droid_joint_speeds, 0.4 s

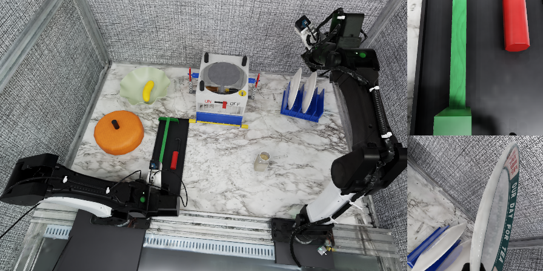R joints 5 99 110 -44 1 -43, 494 -271 365, 84 4 -54, 41 -71 58, 5. L joints -86 57 16 -45 -38 -85, 111 198 30, 61 -1 -79, 1 -100 1, 49. Camera -161 22 871, 51 3 -86, 9 -100 1

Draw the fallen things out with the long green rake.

[-0.30, 0.13, 0.06, -0.12, -0.31, 0.49, 1.00, 0.00, -0.02, -0.01, 0.00, 0.00, -0.01, 0.47]
